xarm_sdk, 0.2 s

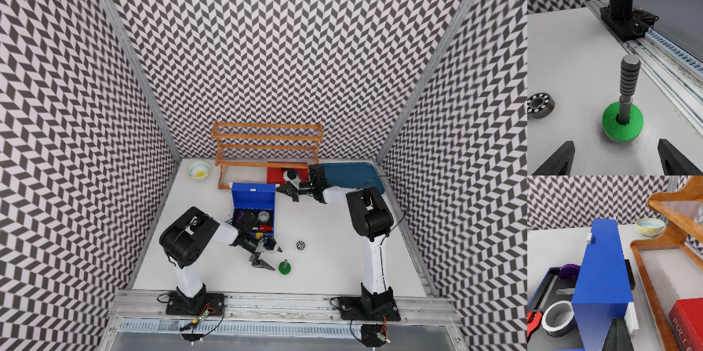R 438 4 121, 10 96 -25, 99 -10 -1, 0. L 155 19 47, -35 -84 -41, -92 39 0, 75. Camera -139 46 908, 64 3 -77, 3 -100 -1
right.set_servo_cartesian([438.0, 4.1, 121.2, -178.6, -75.7, 82.7])
right.set_gripper_position(0)
left.set_servo_cartesian([154.6, 18.6, 46.6, 179.9, -65.5, -112.6])
left.set_gripper_position(683)

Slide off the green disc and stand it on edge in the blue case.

right.set_servo_cartesian([438.0, 4.2, 121.1, -178.2, -75.7, 82.3])
left.set_servo_cartesian([149.9, 8.6, 42.3, 184.3, -67.9, -116.6])
left.set_gripper_position(682)
